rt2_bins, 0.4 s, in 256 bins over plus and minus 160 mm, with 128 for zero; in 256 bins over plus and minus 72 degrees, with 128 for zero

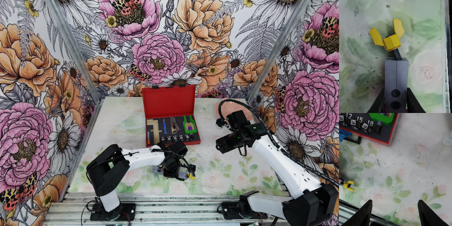R 252 -222 185, 32 14 -94, 41 -91 1, 68. L 169 11 40, -4 -27 -96, -98 20 -1, 30. Camera -137 54 881, 65 -1 -76, -1 -100 1

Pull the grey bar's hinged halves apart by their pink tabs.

0 128 128 128 128 128 128 66 128 128 127 129 128 129 114
